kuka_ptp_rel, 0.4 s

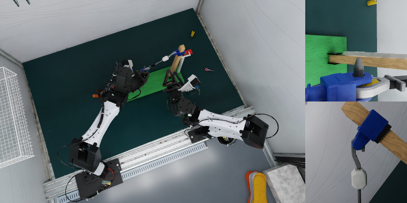R joints 48 61 27 41 58 51, 299 -186 279, 98 -19 7, -4 -54 -84, 58. L joints -41 104 82 -13 20 -62, 356 -84 206, 37 -77 -53, -2 -57 82, 14. Camera 9 12 1093, 23 -8 -97, -34 -94 0

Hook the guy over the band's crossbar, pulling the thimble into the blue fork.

R: PTP_REL {A1 2.29, A2 -5.12, A3 -0.93, A4 -4.72, A5 4.70, A6 2.30}
R: GRIP(58.5)
L: PTP_REL {A1 0.01, A2 0.06, A3 0.01, A4 -0.03, A5 0.03, A6 -0.03}
L: GRIP(0.0)
